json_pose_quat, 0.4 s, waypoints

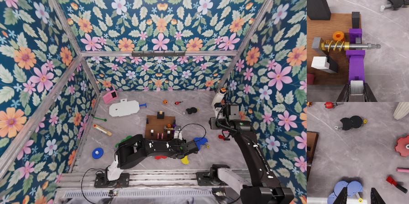R 271 -309 210, 57 1 -82, 1 -100 0, 32. L 228 -95 77, 75 -7 -66, -8 -100 1, 21. Camera -119 62 883, 64 -1 -77, -1 -100 0
{"right": {"position": [0.271, -0.309, 0.210], "rotation": [0.003, -0.954, -0.006, -0.301], "gripper": 0.032}, "left": {"position": [0.228, -0.095, 0.077], "rotation": [0.020, 0.909, -0.037, 0.415], "gripper": 0.021}}

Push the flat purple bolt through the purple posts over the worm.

{"right": {"position": [0.271, -0.310, 0.211], "rotation": [0.001, -0.954, -0.003, -0.301]}, "left": {"position": [0.234, -0.093, 0.073], "rotation": [0.018, 0.872, -0.029, 0.489], "gripper": 0.001}}
